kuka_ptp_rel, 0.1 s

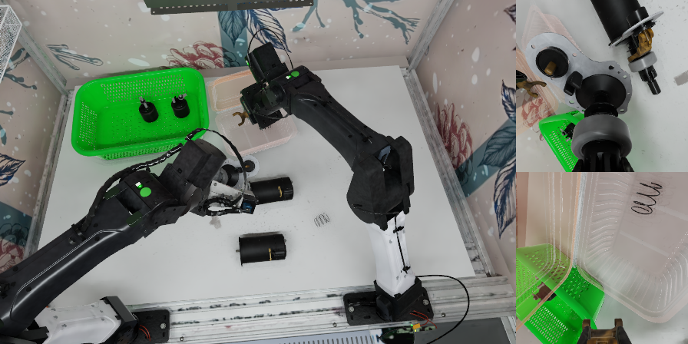R joints 30 126 119 -51 -6 90, 478 -17 157, 40 37 -84, -74 -41 -53, 17. L joints -49 78 71 -49 -18 74, 268 77 213, 56 -19 -80, -71 39 -59, 25. Camera -43 -7 847, 45 -3 -89, -8 -100 -1

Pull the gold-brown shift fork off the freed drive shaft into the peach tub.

R: PTP_REL {A1 0.24, A2 1.52, A3 0.62, A4 1.20, A5 1.58, A6 -0.71}
R: GRIP(0.0)
L: GRIP(0.0)
